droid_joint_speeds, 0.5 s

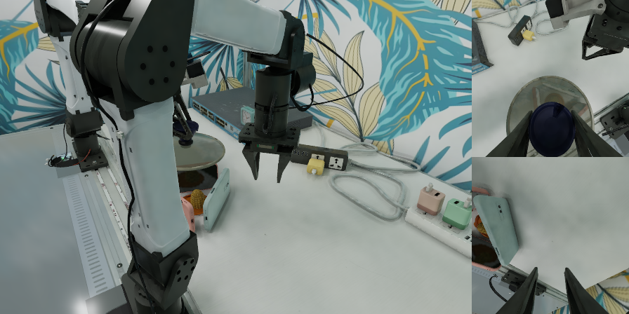R joints 18 87 73 -75 1 -24, 253 -228 132, 1 -1 -100, 66 -75 1, 38. L joints -79 94 81 -48 -32 -44, 163 -67 190, 58 -30 -76, -45 -89 1, 54. Camera -59 -598 432, 48 74 -48, 84 -54 0

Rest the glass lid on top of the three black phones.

[0.00, 0.00, 0.00, 0.00, 0.00, 0.00, 0.59, -0.04, 0.08, -0.04, 0.09, -0.02, -0.04, 0.85]
